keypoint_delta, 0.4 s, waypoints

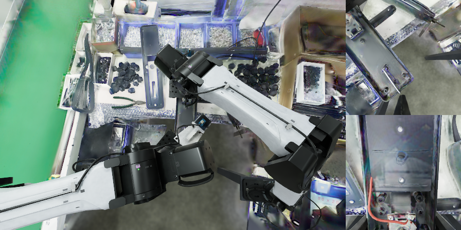R 29 533 224, 3 96 27, 100 -1 -8, 74. L 19 477 33, 31 89 34, 72 1 -69, 0. Camera 639, -4 97 24, 100 4 0

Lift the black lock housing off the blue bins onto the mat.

R498505502543501495461501501 L511524511502500495496500502
